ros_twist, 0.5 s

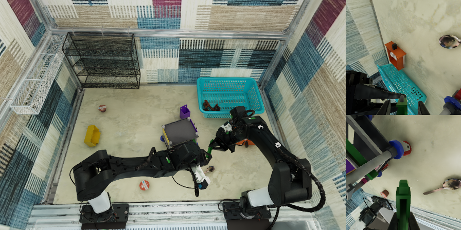R 245 -165 141, 3 61 -79, -44 -71 -56, 12. L 186 -132 151, 35 -74 -57, 6 63 -78, 30. Camera -168 33 982, 57 -3 -82, -2 -100 1

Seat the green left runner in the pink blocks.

right_twist: {linear: {x: 0.000, y: 0.000, z: 0.000}, angular: {x: 0.00, y: 0.00, z: 0.00}}
right_gripper: {position: 0.000}
left_twist: {linear: {x: 0.000, y: 0.000, z: 0.001}, angular: {x: 0.00, y: 0.00, z: -0.01}}
left_gripper: {position: 0.000}
